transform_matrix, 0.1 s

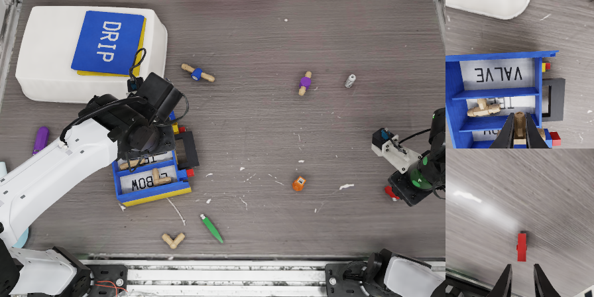R 179 -364 63, 1 -1 -100, 56 -83 1, 25. L 267 145 108, 26 2 -97, 20 -98 3, 14. Camera -8 -7 851, 33 1 -94, 0 -100 -2
right matrix: 0.830 0.557 0.009 0.179 0.557 -0.830 -0.007 -0.364 0.003 0.011 -1.000 0.063; gripper: 0.025
left matrix: 0.946 0.196 0.259 0.267 0.198 -0.980 0.019 0.145 0.257 0.033 -0.966 0.108; gripper: 0.014

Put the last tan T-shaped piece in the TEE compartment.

right matrix: 0.830 0.557 0.009 0.179 0.557 -0.830 -0.007 -0.364 0.003 0.011 -1.000 0.064; gripper: 0.024
left matrix: 0.934 0.195 0.300 0.273 0.198 -0.980 0.020 0.143 0.298 0.041 -0.954 0.097; gripper: 0.000
